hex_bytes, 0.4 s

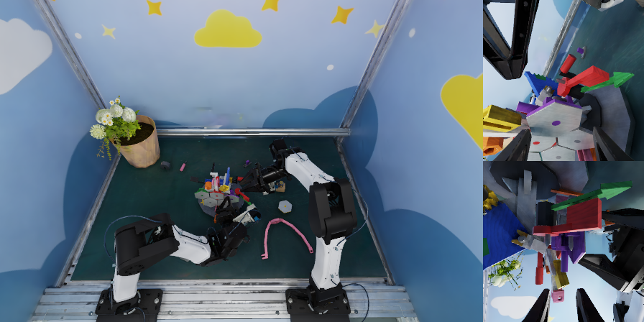R 9 715 467, -87 47 -14, 17 2 -99, 24. L -34 776 425, 3 16 99, 47 87 -16, 62. Camera 889, 0 77 63, 100 0 0

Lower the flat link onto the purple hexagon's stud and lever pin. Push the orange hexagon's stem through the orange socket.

8EE6D574D8B396E2BC99D68B84C63A5F477A8092C5
